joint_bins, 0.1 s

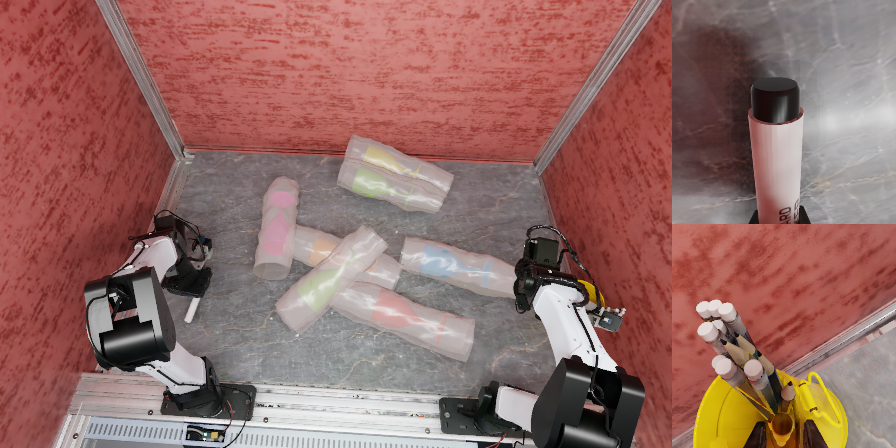R joints -13 74 45 -44 53 106, 203 -492 143, -1 -83 -56, -80 34 -50, 21. L joints 20 93 52 -50 0 28, 242 387 27, -2 0 -100, -14 -99 0, 16. Camera -108 20 941, 53 3 -85, 6 -100 0

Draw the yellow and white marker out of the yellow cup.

127 130 128 129 129 129 54 128 129 127 130 128 128 0
